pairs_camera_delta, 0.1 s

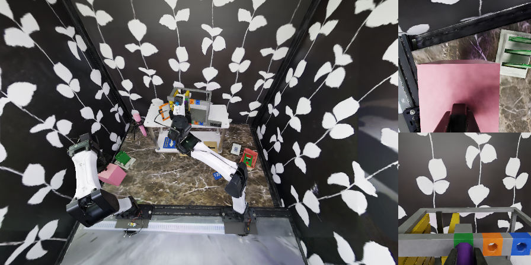R -69 -140 646, 19 -84 50, 98 17 -8, 17. L -530 197 728, -31 56 77, 26 -72 64, 14. Camera 908, 2 -64 -77

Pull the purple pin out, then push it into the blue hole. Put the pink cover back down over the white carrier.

R: position x=+0 y=+3 z=-2 rotation rx=-0.9 ry=+1.0 rz=-0.2 grip=-17 | L: position x=+10 y=-34 z=-10 rotation rx=+0.1 ry=+0.0 rz=+1.9 grip=-14
